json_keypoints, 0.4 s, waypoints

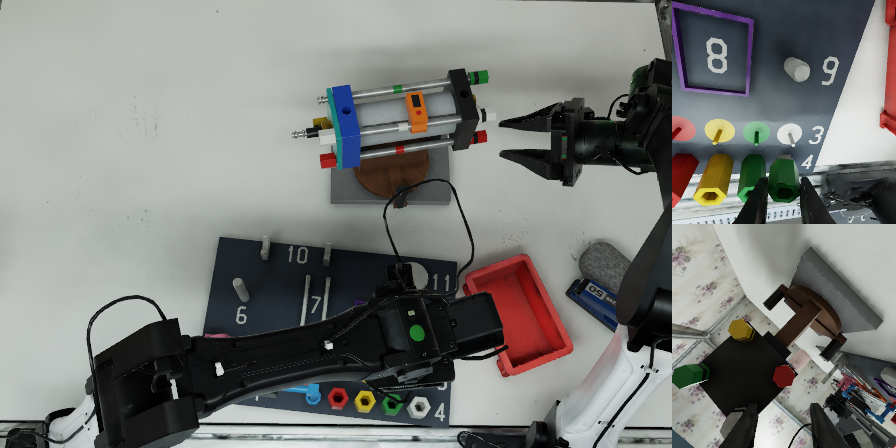R 409 -259 146, 25 88 -42, -72 -12 -68, 35. L 113 -127 78, 0 -15 -99, 9 -98 15, 20. Camera -23 -23 990, 34 0 -94, 1 -100 1
{"right": {"points": [379.6, -364.4, 196.4, 429.0, -256.1, 165.0, 389.1, -262.7, 127.6]}, "left": {"points": [113.4, -108.4, 196.9, 115.0, -146.4, 81.4, 111.5, -106.8, 75.3]}}

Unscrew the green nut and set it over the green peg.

{"right": {"points": [379.7, -364.5, 196.5, 429.3, -256.1, 165.3, 389.0, -262.8, 127.6]}, "left": {"points": [111.0, -108.1, 178.9, 111.6, -118.9, 58.9, 110.0, -99.0, 58.8]}}
